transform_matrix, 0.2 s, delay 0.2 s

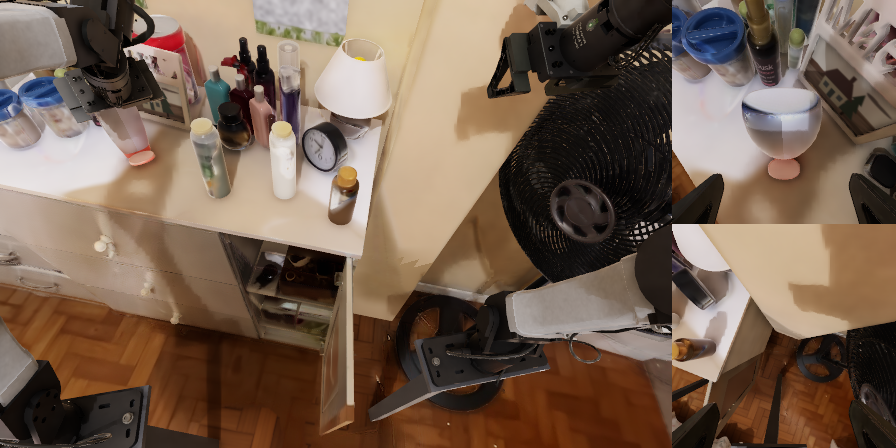R 277 -351 309, 47 1 -88, 2 -100 0, 92. L 503 266 150, 58 31 -75, 46 -89 -1, 91. Camera -82 5 557, 55 -18 -82, -18 -98 9
right matrix: 0.882 0.023 0.470 0.277 0.020 -1.000 0.011 -0.351 0.470 0.000 -0.883 0.309; gripper: 0.092
left matrix: 0.668 0.461 0.584 0.503 0.339 -0.887 0.313 0.266 0.662 -0.011 -0.749 0.150; gripper: 0.091

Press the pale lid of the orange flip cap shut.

left matrix: 0.669 0.466 0.579 0.511 0.346 -0.885 0.312 0.272 0.658 -0.008 -0.753 0.140; gripper: 0.092
